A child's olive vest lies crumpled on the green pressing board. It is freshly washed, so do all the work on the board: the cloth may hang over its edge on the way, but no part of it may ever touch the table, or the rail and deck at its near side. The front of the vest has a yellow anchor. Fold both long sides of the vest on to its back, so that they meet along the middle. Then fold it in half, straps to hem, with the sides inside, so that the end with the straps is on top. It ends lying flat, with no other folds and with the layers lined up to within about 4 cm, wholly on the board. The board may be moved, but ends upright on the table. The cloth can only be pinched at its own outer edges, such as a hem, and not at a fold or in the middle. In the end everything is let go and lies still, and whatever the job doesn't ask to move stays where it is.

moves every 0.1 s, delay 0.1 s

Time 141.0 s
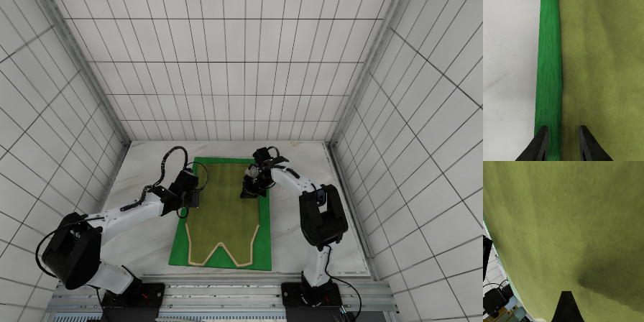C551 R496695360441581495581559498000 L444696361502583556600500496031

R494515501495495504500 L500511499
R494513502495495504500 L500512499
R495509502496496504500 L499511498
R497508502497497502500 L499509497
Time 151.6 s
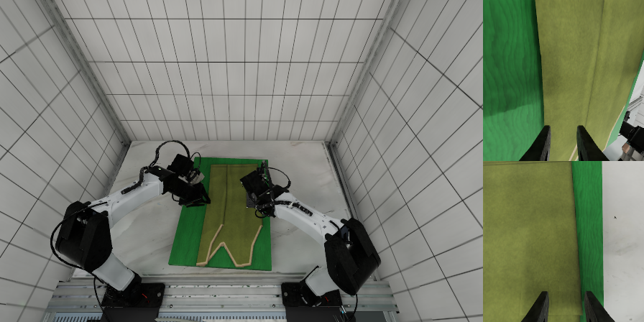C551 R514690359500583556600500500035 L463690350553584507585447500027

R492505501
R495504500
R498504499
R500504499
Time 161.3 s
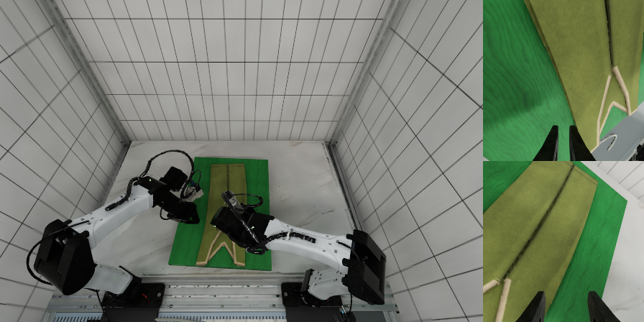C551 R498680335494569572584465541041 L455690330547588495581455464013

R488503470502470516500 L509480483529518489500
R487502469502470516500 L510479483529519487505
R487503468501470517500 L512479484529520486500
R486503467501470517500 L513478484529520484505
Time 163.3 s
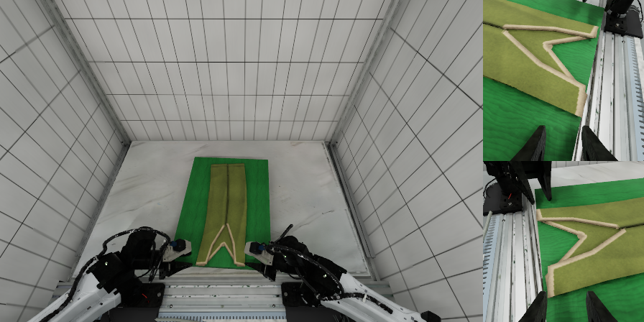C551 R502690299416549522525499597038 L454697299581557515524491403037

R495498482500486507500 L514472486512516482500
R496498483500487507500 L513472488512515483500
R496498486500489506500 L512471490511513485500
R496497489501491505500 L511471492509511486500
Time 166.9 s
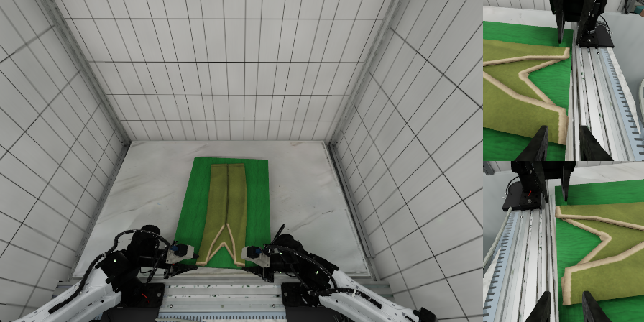C551 R498694296412547509512503599031 L461693297589545501504495400032

R494503499503497505500 L506506498505503496500
R496506499502497503500 L504510495503503497500
R496507498501497503500 L503512495502503498500
R497507498501497503500 L502513497
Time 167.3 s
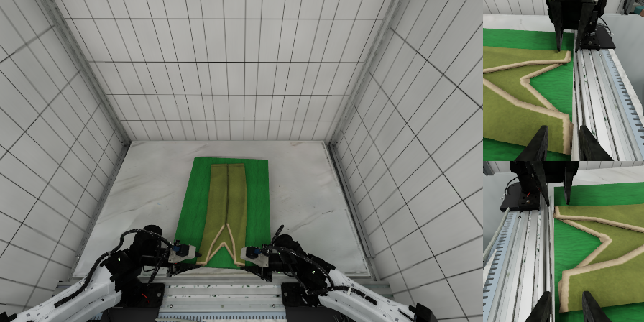C551 R497695296411545510511501599031 L463694298590543501502499400032

R498506498501498502500 L501511497
R499506497 L501507496
R500504498 L500506495
R500503498 L500506495
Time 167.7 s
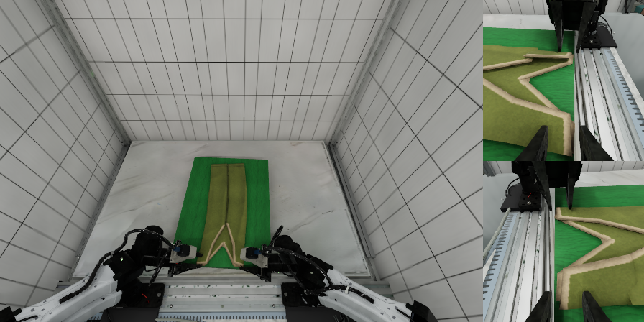C551 R496696296411544509511501599031 L463695298591542502502499400032

R500503499 L500507495
R500503498 L500507495
R500503498499499500493 L499506495499502500493
R500503498499499500493 L498506496499501501493
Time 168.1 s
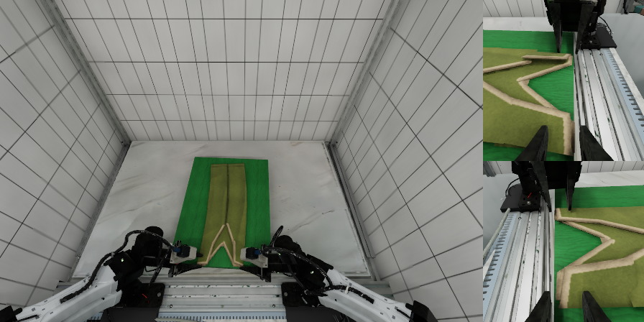C551 R496696296410543509511500599030 L464696298591541502501501400031

R500503498 L498506496
R500503498 L498505496
R500502498 L498505497
R501502499 L498505497
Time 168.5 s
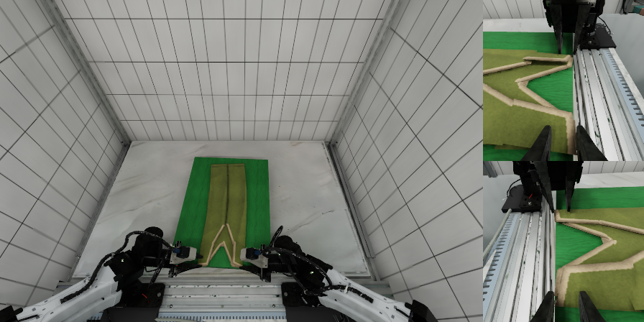C551 R496696296410543509510500600025 L464696298591541501501502400026

R501502500499500499475 L498505497497500501475
R501502500499500499475 L498505497497500501475
R501503499499500499489 L498506499498499502490
R501502500500500499489 L498505500498499502489
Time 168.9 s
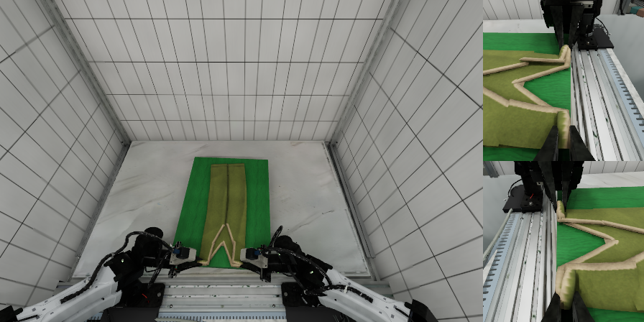C551 R496696296410542508509501600012 L464696297592540500500501400012

R501502500500500499489 L498505500498499502489
R501502500 L498504500
R501502500 L498504500
R501502500 L498504500
L499503500
L499503499
L499503499
L499503500
L499503500
L499503500
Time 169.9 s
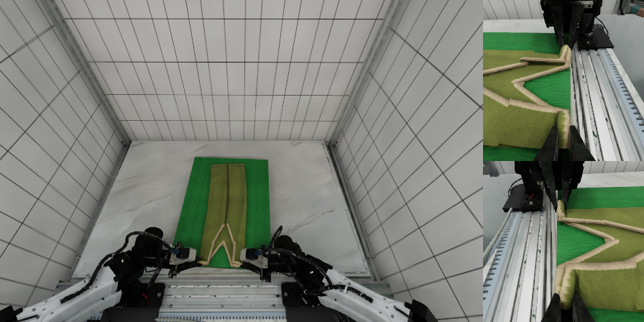C551 R496697296410543508509500600012 L464696297592540500500501400012

L499503500
L499503500
L499502499
L499502499
R501490499497498500490 L499491498497500501490
R501478497495495500490 L499479497494500501490
R500467496493493500490 L500468496493500501490
R497457494494490502490 L501459496493500499490
R496439490491491505490 L505439495492501495490
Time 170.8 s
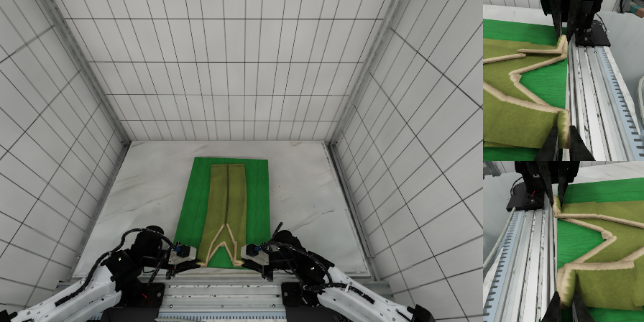C551 R497692296412547502507509599012 L462695295588548496502488401012

R496428486487493506490 L508418495491501492490
R497441486490494506490 L511424498496502489490
R499442483485496505490 L511420492493503488490
R501442480479497503490 L509421485487504489490
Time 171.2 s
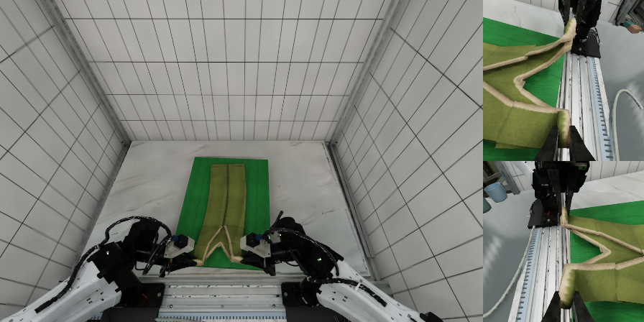C551 R497677294411545494503518598012 L461682294587549494507476403012

R499449485484498503490 L510429488491504488490
R499440483483499505490 L511419486491504486490
R500438479479499504490 L510417481487504487490
R500447483483499504490 L510425485491505486490
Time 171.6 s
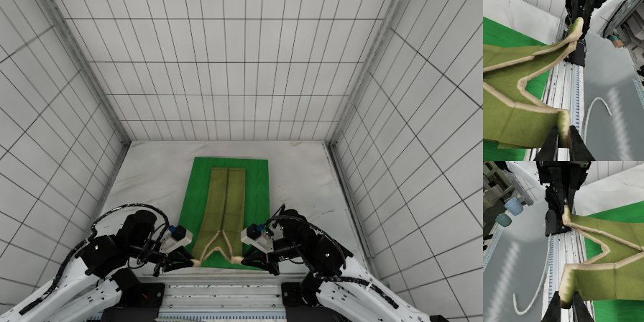C551 R497664290411544487504536593012 L461669290586549487510459410012

R499441480482498505490 L510419484490504485490
R500441477478498504490 L509419480486504486490
R499449481483497504490 L509428483491504486490
R500443479482498506490 L509422481490504484490
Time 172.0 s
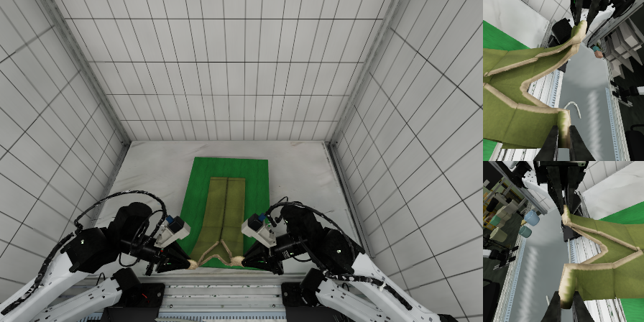C551 R497647286411540479506556583012 L463652286587545478511440421012

R501443476479498505490 L507421478486503485490
R501451479484498505490 L506429482491504485490
R500462486491498506490 L506441488498504484490
R500479492496498505490 L504458493503504485490
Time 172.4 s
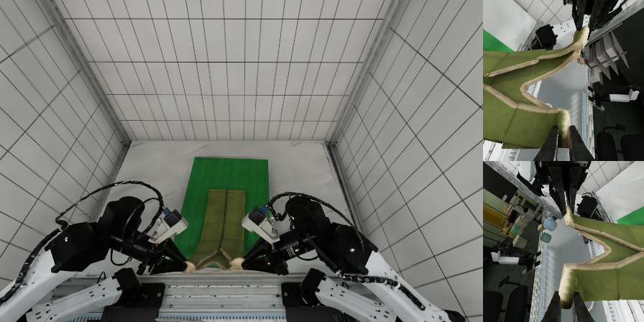C551 R498637281411536473506569572012 L464642282587540473513427433012

R500483494499498505490 L504463494506505485490
R499482495502497506490 L504462495509505484490
R499481495503497507490 L505462495510506483490
R499483496504497507490 L505464496510505483490
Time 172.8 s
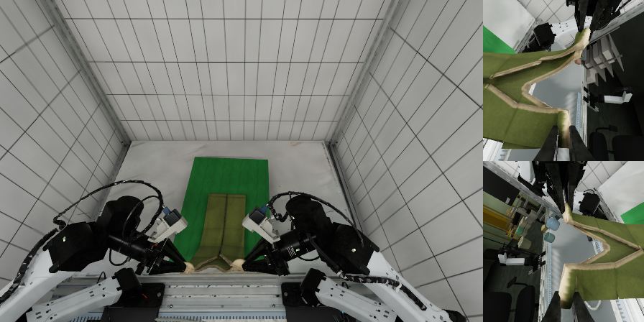C551 R498636280411536472507572569012 L463641281587540472513425435012

R499487498503498506490 L505470499510504485490
R499491499503499505490 L505478501508502489490
R499494500502500503490 L505485503506501492490
R500496500 L504491504505500495490
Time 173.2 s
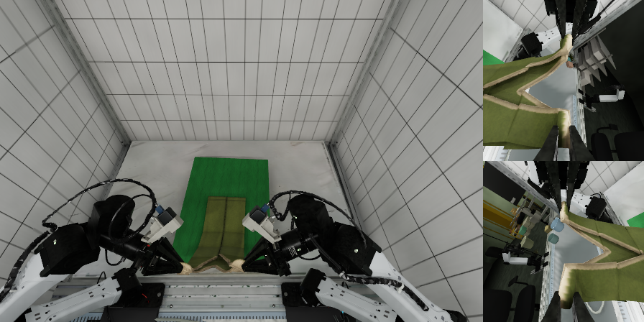C551 R498633280410532470502571570012 L464635279590532470503427431012

L503495504503500497490
L501498503
L501500502
hold
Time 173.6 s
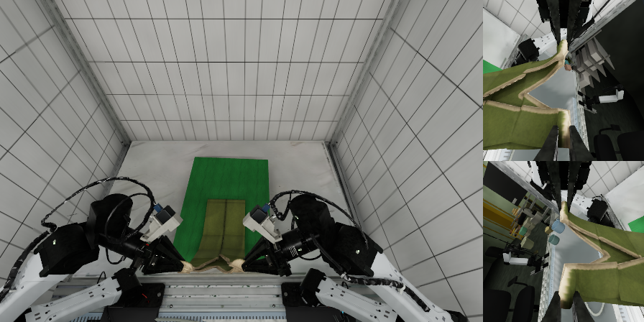C551 R498632279410531471501571571012 L465632279591529470499429429012

hold
L500502502
L500502502
hold
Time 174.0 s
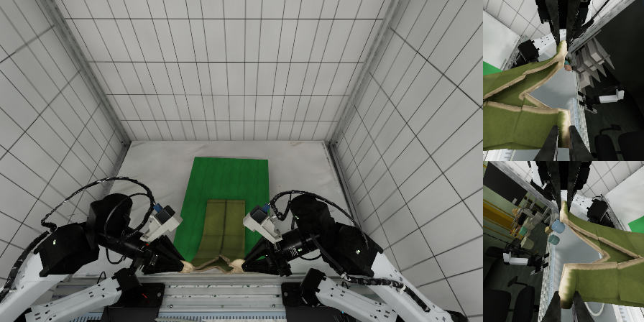C551 R498632279410531471501571571012 L465632280591529470499430429012

R500513510 L500513509
R500525519498500500490 L500525517498499501490
R500537525497499499490 L500537523496499501490
R499533517496497499490 L500533515495501502490
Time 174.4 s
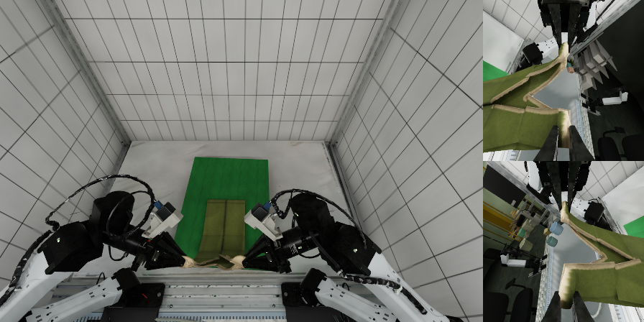C551 R498636285409531474504571571012 L465637285592530473502430429012

R499521519494494500490 L500520520494503500490
R501511525493494501490 L499508527493503498490
R502508536490496501490 L498506535490503499490
R502505523492495502490 L497503521492504499490
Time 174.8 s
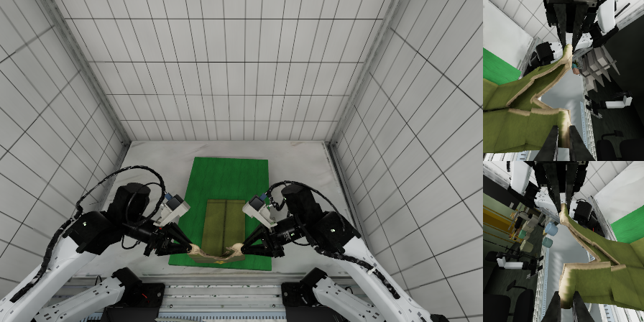C551 R497642294409532472505574567012 L466643295592530473504426433012

R504504518491494503490 L496502517491505497490
R505502519489495504490 L494503517489504497490
R504502530486496504490 L495503527486503497490
R504504520487497503490 L496503518487503498490
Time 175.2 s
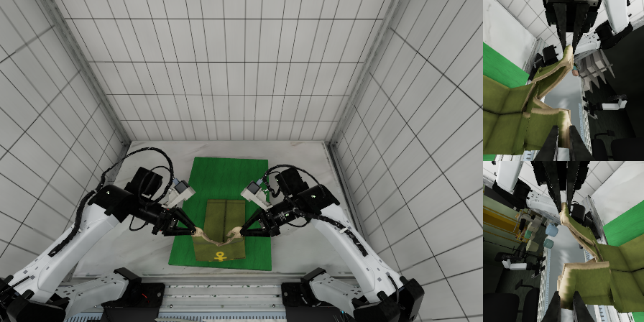C551 R496644306410530468504579561012 L466645307591528470504421439012

R505508517489497503490 L495507514489503498490
R505506516491498504490 L495507514491502497490
R504510528490500504490 L496511525490501497490
R503510521490500503490 L496510517490500498490
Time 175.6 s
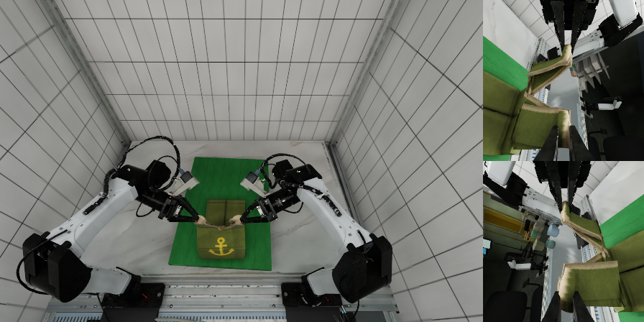C551 R496648316411528464503583556012 L466649317590525466502418443012

R503513518493500503490 L496513515493500499490
R503515519497500504490 L496514514496500499490
R503521526498501503490 L497520522497500499490
R502517520496501502490 L497518517495500500490
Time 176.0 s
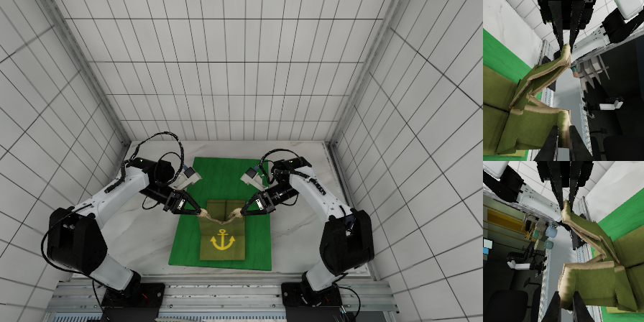C551 R496655324411526462501584555012 L466655325591524465500417444012

R502519520496501502490 L497520516494500500490
R502521523496501502490 L497520517494500500490
R503528529495501501490 L497526523494499501490
R503523521494501501490 L496521516493499502490
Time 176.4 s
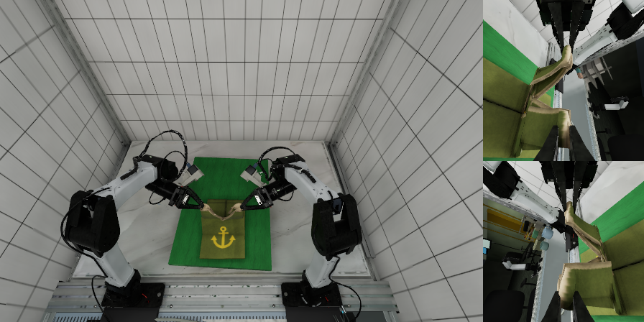C551 R496662332411525463500583555012 L466663333591523465499418443012

R504522521497501500490 L496520517495500502490
R504521523499501500490 L497520521498500502490
R504524528499501500490 L497524525498500502490
R504529531498501500490 L495529525496500503490
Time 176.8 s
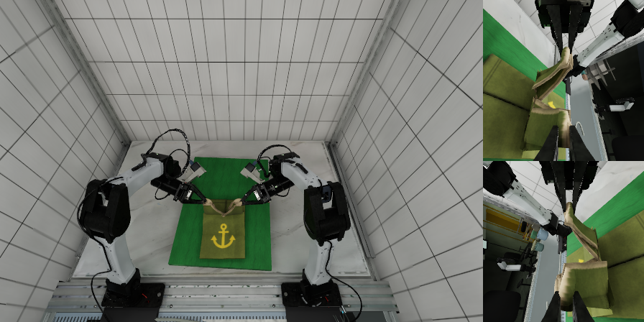C551 R496670342410525464500582558012 L466671343591523466499419441012

R504530530 L495530526496500503490
R504529530497501499490 L495529527496500502490
R505529529496501499490 L496529525495500502490
R505521517495501499533 L496520514494501502534
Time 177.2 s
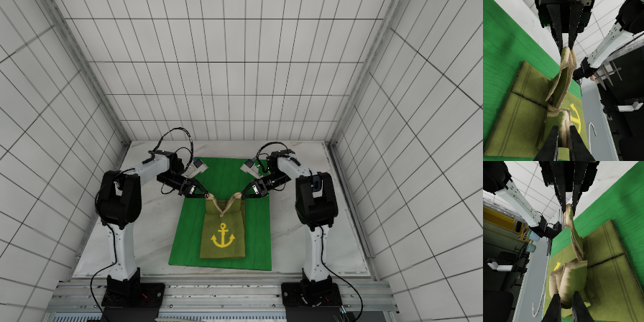C551 R495679353410526465500580560012 L466680354592524467499421438012

R506513506493501499533 L495511502492501503534
R506506497493501499524 L495504493492501503525
R505503496493501499500 L495501490490500504500
R505503496492501499500 L495501491490500504500
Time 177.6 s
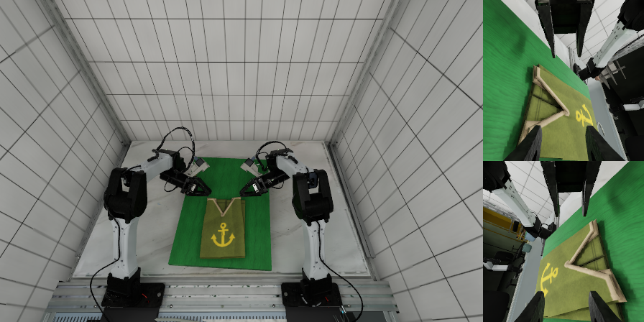C551 R495681355410526465499579561043 L466683357591524467498423436044

R505503496492501499500 L495501491490500504500
R514500500499501499500 L486497495496500503500
R522496504506500499500 L478493501504499503500
R526491505513500499500 L474489502512500502500
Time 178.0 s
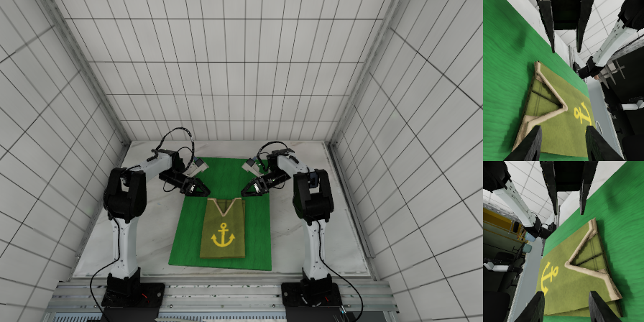C551 R497681356410527466500579561043 L464683357591525467499422438044

R526485502518499500500 L474483501518500501500
R523479497520498500500 L477475497522502500500
R521471494523498500500 L479469494524502500500
R520465492523498500500 L481467493524502500500
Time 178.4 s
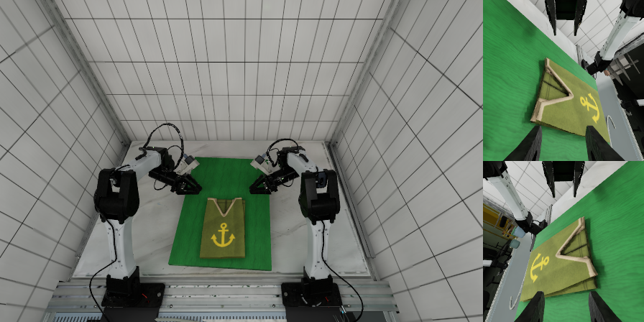C551 R506679359409533473501565576043 L455679359591532475501436423044

R519464491522498499500 L482468492522502501500
R512476491514499499500 L488478493515502501500
R506485491507499499500 L494487493508502500500
R501492492 L499494493503502500500
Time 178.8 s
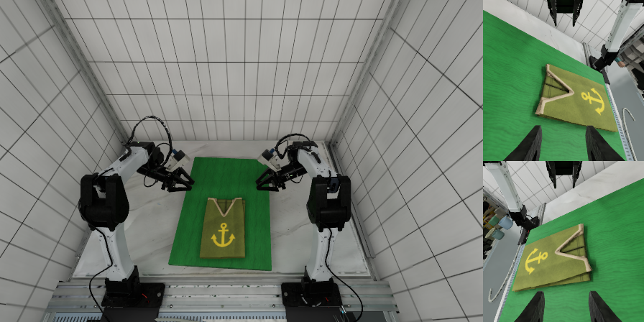C551 R511671359410537479500549587043 L451672359591537480501451413044

R500495492 L500496494
R500495492 L500496494
R500495493 L501495494
R500494493 L501496495
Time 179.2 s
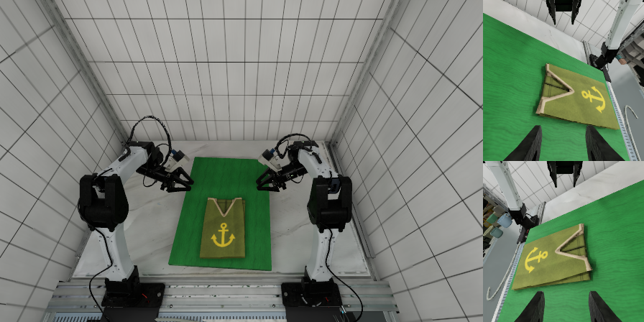C551 R511671359410538479500548588043 L450672359591537480500453412044

R500494495 L501496495
R500496496 L501496496
R500498497 L500497497
R500500497 L501498498
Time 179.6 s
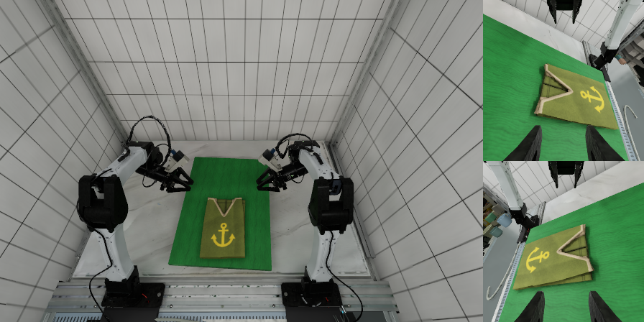C551 R511670358410538480500547588043 L450671358591537480500453412044

R500500497 L501499498
R500500498 L500499498
R500499498
R500499498
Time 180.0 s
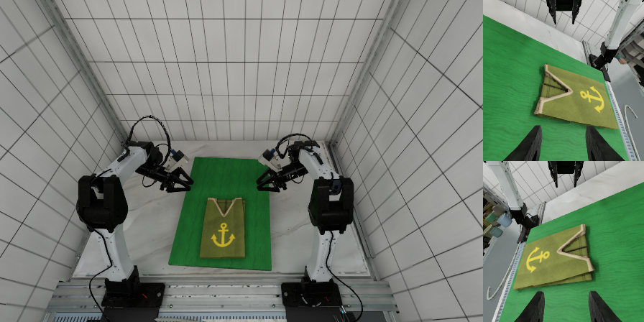C551 R511670358410538480500547588043 L450671358591537480500453412044

R500499498 L500499498
R500499498
R500499498
R500499498 L500499498
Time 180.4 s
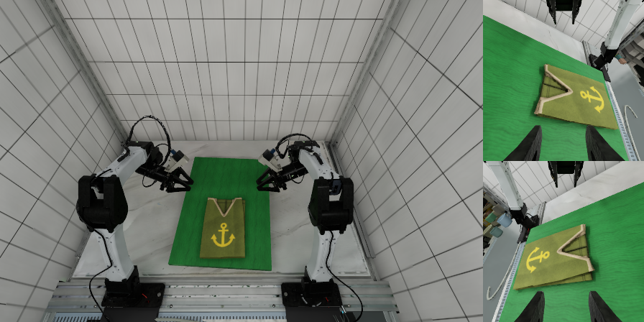C551 R511670358410538480500547588043 L450671358591537480500453412044

R500499498 L500499498
R500499498 L500499498
R500499498
R500499498 L500499498
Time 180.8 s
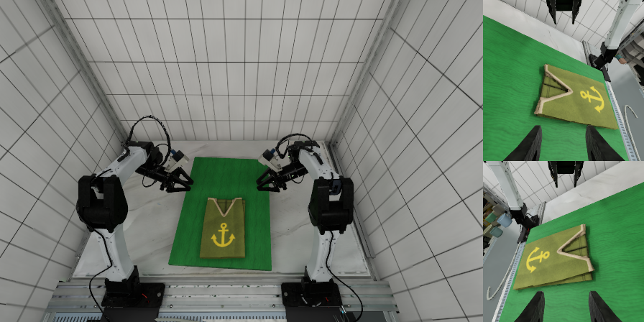C551 R511670358410538480500547588043 L450671358591537480500453411044

R500499498 L500499498
R500499498
R500499498 L500499498
R500499498 L500499498
R500499498 L500499498
R500499498 L500499498
R500499498
done
